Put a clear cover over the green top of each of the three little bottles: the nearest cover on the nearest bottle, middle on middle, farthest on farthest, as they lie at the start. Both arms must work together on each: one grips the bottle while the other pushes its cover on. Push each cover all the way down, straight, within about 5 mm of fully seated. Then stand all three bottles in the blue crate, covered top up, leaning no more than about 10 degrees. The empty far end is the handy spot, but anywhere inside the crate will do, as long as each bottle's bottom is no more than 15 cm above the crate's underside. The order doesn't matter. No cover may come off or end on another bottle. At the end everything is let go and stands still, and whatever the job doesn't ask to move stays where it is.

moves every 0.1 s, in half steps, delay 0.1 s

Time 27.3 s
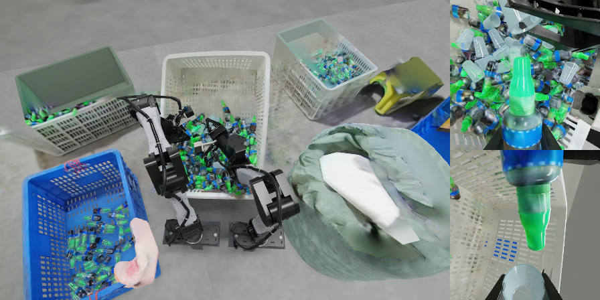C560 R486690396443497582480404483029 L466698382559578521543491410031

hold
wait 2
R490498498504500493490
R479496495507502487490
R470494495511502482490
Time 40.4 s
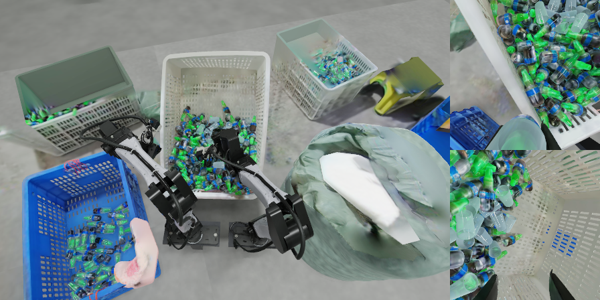C560 R495702387467549581467414539044 L434700369526581553589500455030

R534496514467526498500 L390568486486448490490
R533506516466526498500 L381584489485452486490
R534512514464526497500 L379590489485454486490
R532512514464526495500 L379590489487458486490
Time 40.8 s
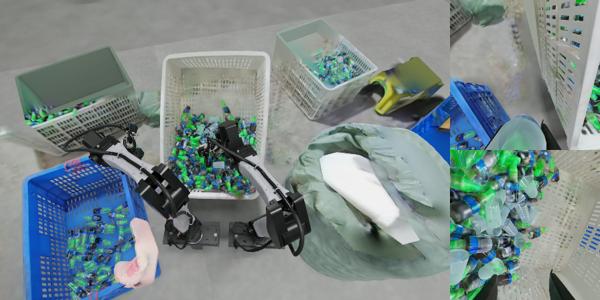C560 R501705385479570568470429564044 L412711366513583554599495484030

R532510514464526495500 L376582492490460491490
R532510514464526495500 L377578490491460494490
R532512514464526495500 L379580489493462494490
R530514513464524495500 L380586487495462495490
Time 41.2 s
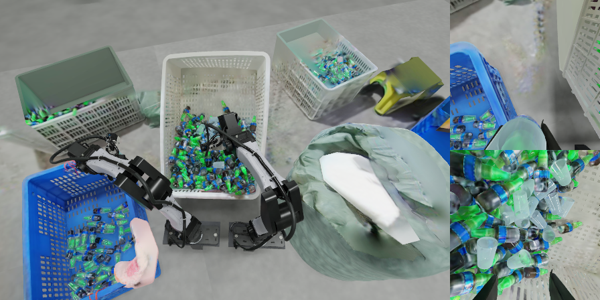C560 R506709384489584553476446581044 L395723365506585553600492502030

R528518511462524495500 L380590485495462495490
R526518511462524495500 L384596484495462495490
R522518512462522495500 L389598483497462497490
R518518511466520498500 L393604482498462500490
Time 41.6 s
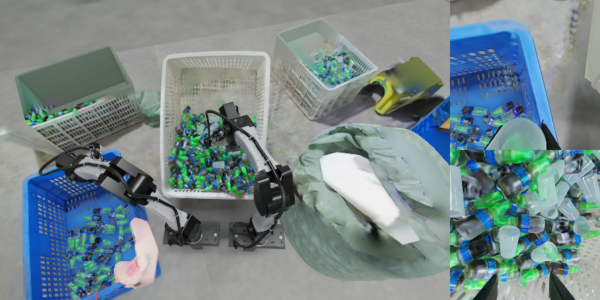C560 R511712382499595531485469594044 L375737362496585552597491522030

R514518512467518498500 L396608481498464500490
R510526511471516499500 L400612480498464500490
R507532512475514500500 L402616478498462500490
R506532510480512499500 L407620477500462502490
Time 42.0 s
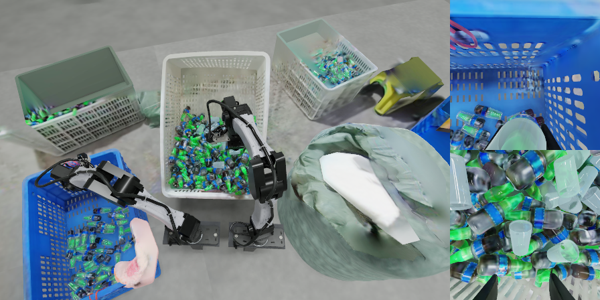C560 R514716383504599513493487599044 L357754360484585551592493539030

R504528509482510500500 L410622474501462502490
R500516508487506501500 L416628471501462504490
R500508510494504501500 L421632470501460504490
R498504508 L434638474501462504490
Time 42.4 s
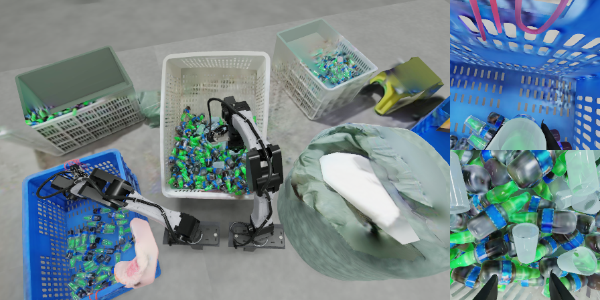C560 R515720383505600504498496600044 L339774356469582548582498557030

R498504508 L444642476501464502490
R498504508 L464640479500470500490
R498504508 L476634482500476500490
R499504506 L489618487498484500490
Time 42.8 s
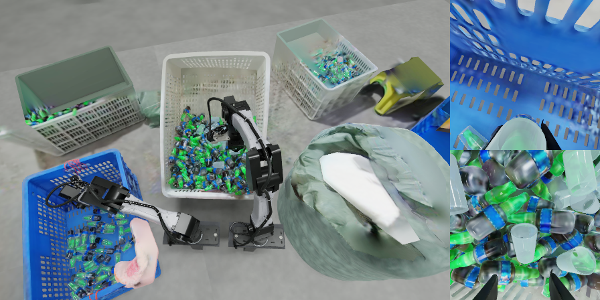C560 R515719383505600504499496600044 L332793354460580545574499567030

R501504502 L494604490498490500490
L498584491498494500490
L498570493
L498548493
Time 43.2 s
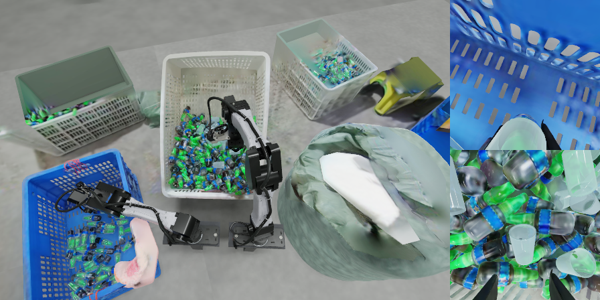C560 R515720383505600503499497600044 L332809353460581543571498570030

L498530493
L498520493
L498516493
L499518494
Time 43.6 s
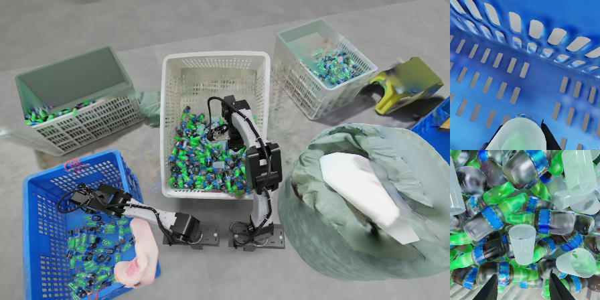C560 R515720384505600503499497600044 L332811353459581543571498570030

L499518494
L503518495
L503514495
L503508497
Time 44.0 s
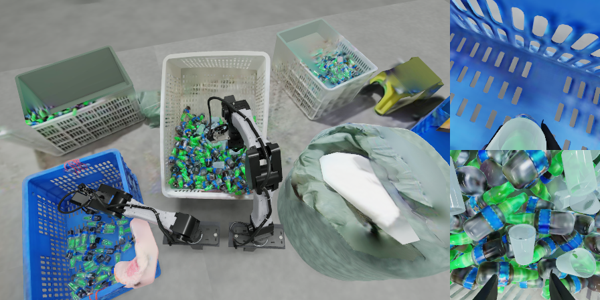C560 R515720384505600503499497600044 L332812353459580543571499571030

hold
hold
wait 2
R501516496499498504500 L500512500
R502532492498496508500 L500524500500498500490
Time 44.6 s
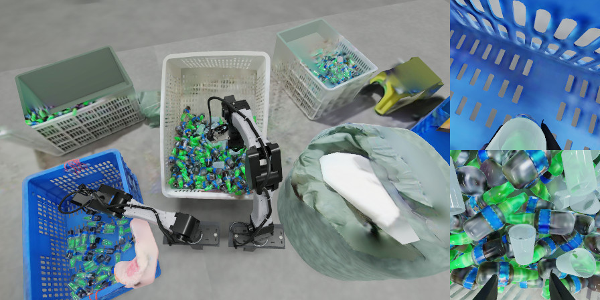C560 R515720384505600503499497600044 L331813352458580542570499571030

R503544488496496507500 L502532500
R501544486497496505500 L504532499
R499530487 L502520500
R498526489 L497508503
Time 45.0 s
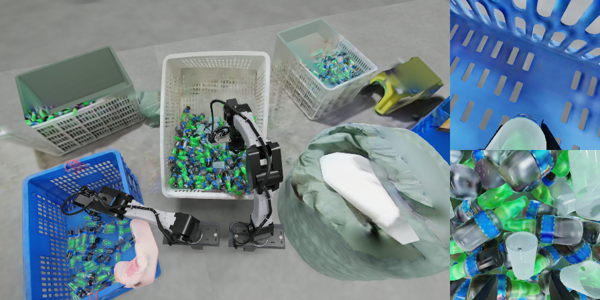C560 R516726384502600503498497600044 L332818352458581542569499572030

R500524490 L499508504
R500524492 L501508502
R502526490 L504508501
R502526492 L504508501
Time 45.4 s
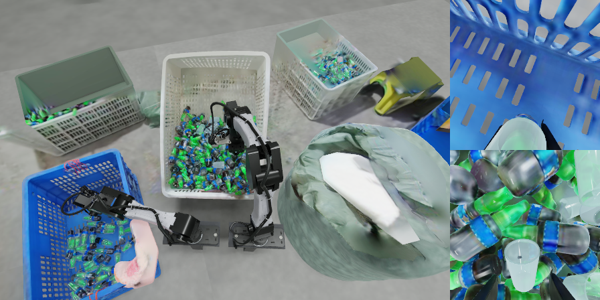C560 R515728384501600503498497600044 L331818352457580542569499572030

R502526492 L504508501
R502526492 L504508501
R501526494 L506508501
R502524492 L506508501
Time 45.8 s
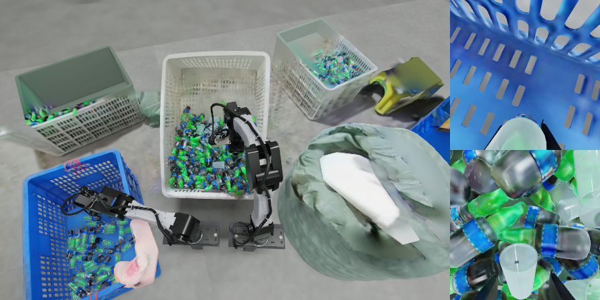C560 R515730385501600504498496600044 L331818352457580542569500572030

R502520490 L506508499
R502516490 L506508501
R502516490 L506508501
R502514490 L506508499
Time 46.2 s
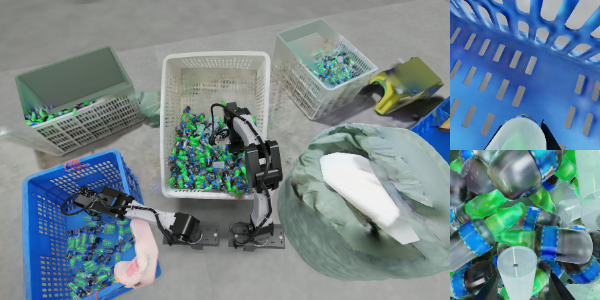C560 R515731385501600504498496600044 L331818352457580542569500572030

R502514490 L506506499
R502510492 L506506499
R501506496 L506506499
R500504498 L506506499
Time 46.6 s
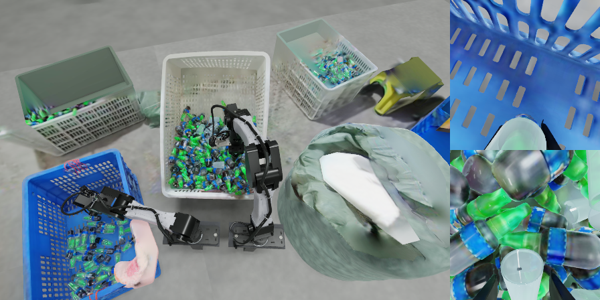C560 R515732384501600503497497600044 L331818352457580542569500572030

L506506499
L506506499
L506506499
L504506499
R500500500500500500460 L504506499500498498532
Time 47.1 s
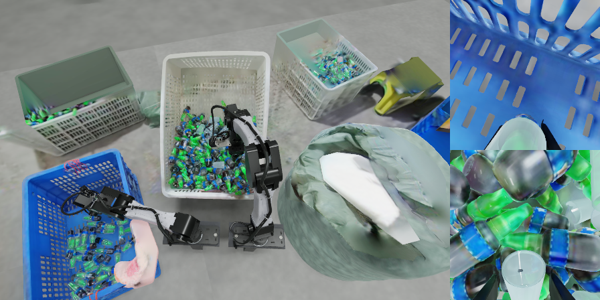C560 R516733383501600502497498600044 L331818352457580542569500572030

R500500500500500500460 L504506499500498500532
R500500500500500500472 L502502499500498500519
R500500500500500500472 L498502489
R500500500500500500472 L500502490
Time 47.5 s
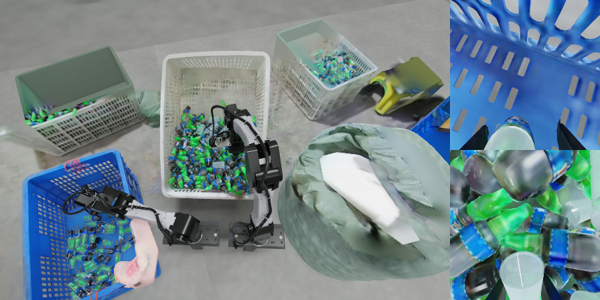C560 R516733383501600502497498600029 L332818354458580543570499571060

L500500490
R494476499 L502494484
R490454500 L505486479
R485436509514496503490 L511474474
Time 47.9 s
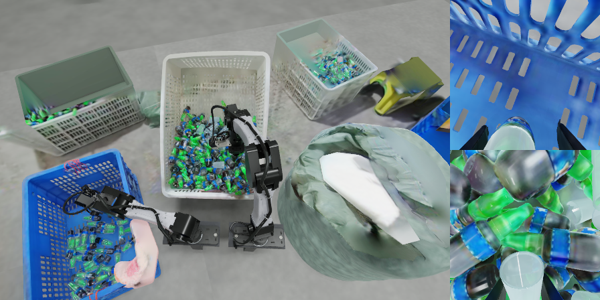C560 R516732382502600499497501600029 L333818354457579543570499571060

R479424526529492507490 L512460468
R479422528541486510490 L519434464499500498500
R476422529549482512490 L523410466
R477434519547478511490 L525376475500510500500
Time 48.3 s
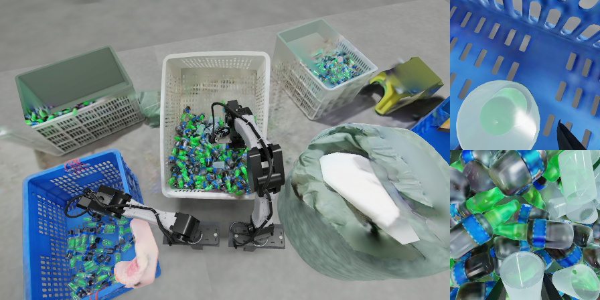C560 R514723387497598518494482598029 L341816347461583540568497573060

R478446515543476510490 L518344484500516502500
R477448517541474510490 L510316509499524504500
R477446517543474510490 L497294536502532509500
R479446520543474510490 L494286558505538514500
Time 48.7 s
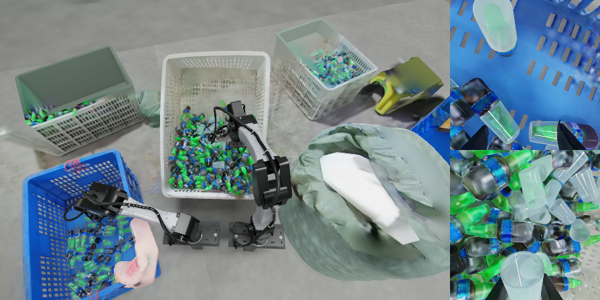C560 R512718392489592538487461591029 L352805340473590535569492572060

R479446518543476510490 L503292565509540515500
R479448520543476510490 L522302571509542513500
R483448520543476510490 L535310575510542511500
R485448519543476510490 L540314572512542511500
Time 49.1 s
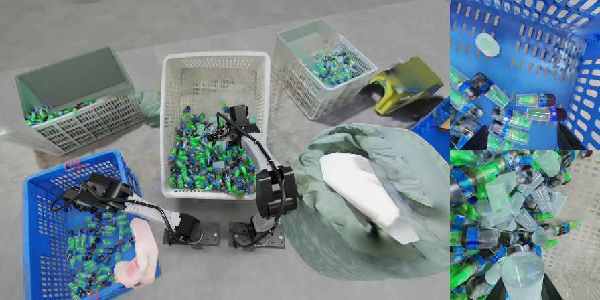C560 R508712397478579558479438576029 L358781343483592535577490563060

R483448519543476510490 L543314568513542514500
R482448516543476510490 L550318564513542515495
R482448516543478510490 L559320564513542515495
R482448516543478510490 L569328564512542517493
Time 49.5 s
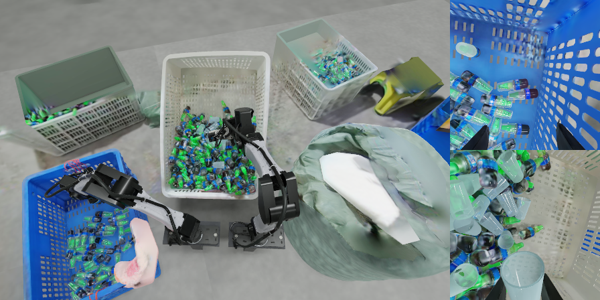C560 R506706403467560573477420555029 L369761348493593535585487551058

R482448516541478510490 L575336566514542518500
R482448516541476510490 L585344564512544519494
R480452516541476510490 L592352564512546519500
R478460515539476510490 L600360562511546523495
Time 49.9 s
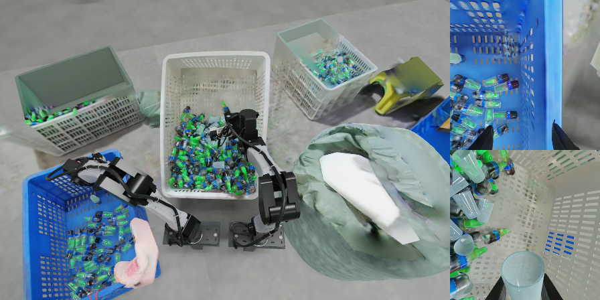C560 R504697408456536582477407529029 L383743353499594535593488536050

R477474517535476509490 L604366556510546525500
R479478518533476508490 L610374547508546525500
R481478518533478510490 L611380544508546525500
R482478514531478510490 L617386535508548525500
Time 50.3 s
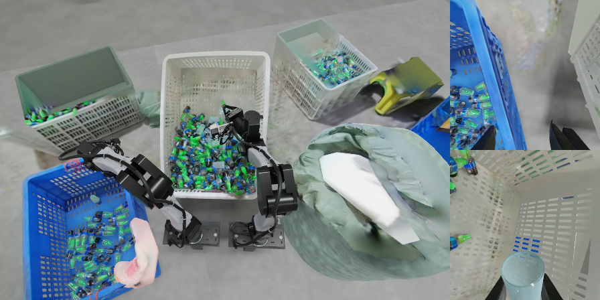C560 R502690413445512583481402501029 L401728360501594533599493516046

R482482514527480509490 L620390529511548523500
R483484512523482508490 L625396520511550523500
R485482513520484509490 L628404517513550522500
R489476512517488508490 L627418511513554522500
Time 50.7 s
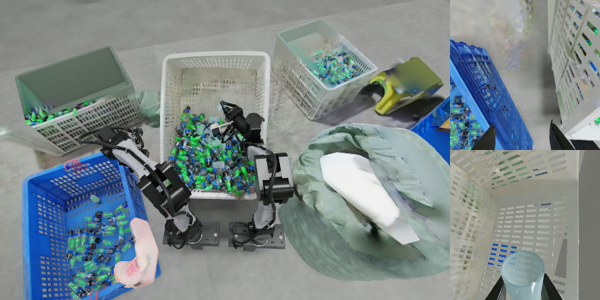C560 R499688416436494577485403479029 L424714363502595531599501490046

R493470513514490510490 L622430507512556519500
R495466513510494509490 L612448507510558517500
R497468512506496508490 L603460509511558515500
R498470510503498505490 L592476510511558513500
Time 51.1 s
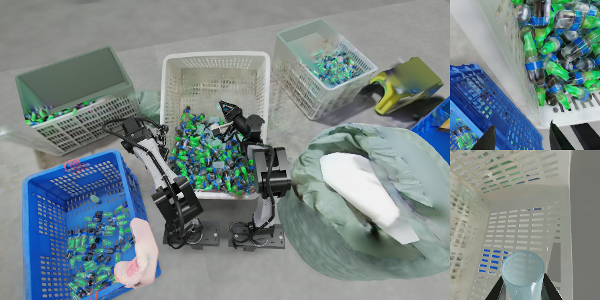C560 R498688416433489573488404475029 L442709363505595530593507464046

R500470508503500505490 L585486513512558511500
R502470511505500505490 L576496519510560511500
R502470511503502505490 L568502525512560511500
R502478509 L561510529512562509500
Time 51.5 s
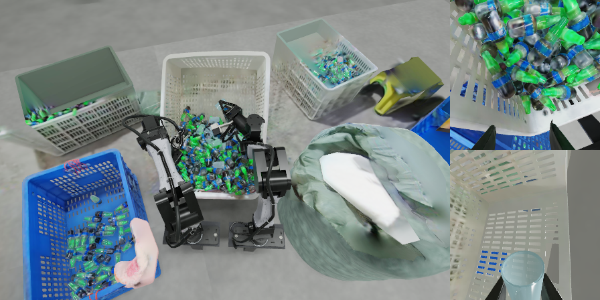C560 R498685417432488573489404473029 L454712365509596526579509440046

R501488504 L559520529508562508500
R500492502 L552528531507560506500
R500494500 L546530530507556506500
R500494500 L538534528507552504500
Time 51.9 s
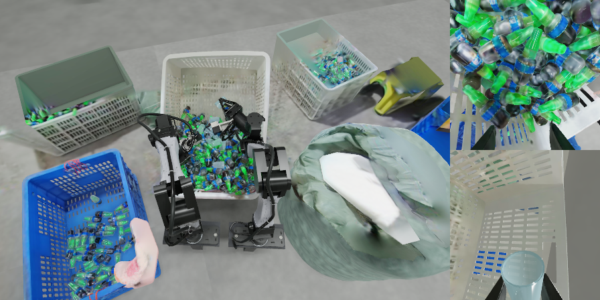C560 R498685417432487573490404474029 L460720368512597521561510421046

R500494500 L534538529507548504500
R500494500 L531534526508542502500
R500494500 L528528521508536502500
R500494498 L522508518510526500500
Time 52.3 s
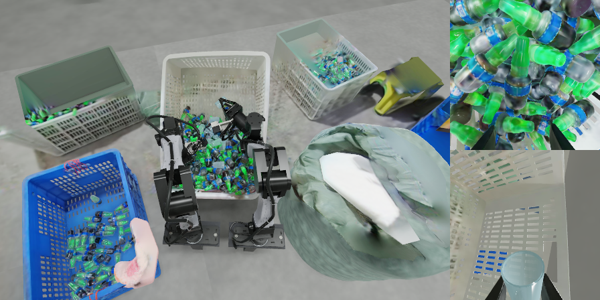C560 R498685417433487573490404474029 L463730371513598517546510412046

R500494498 L521492515511520498500
R500494498 L519482515511516497500
R500494498 L519480517511514497500
R500494498 L519480517511512497500
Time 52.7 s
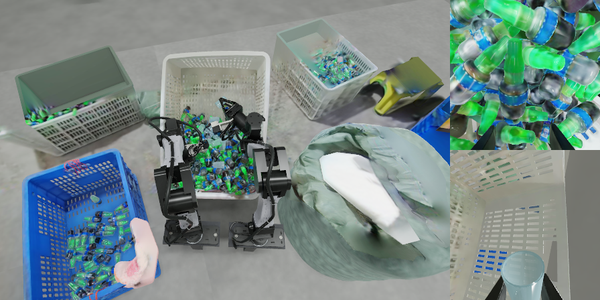C560 R498685418433487573490404474029 L463731371513598516543509410046

R500494498 L519478517511512497500
R499496498 L515478516511510497500
L511480513511506497500
L507480512509504496500
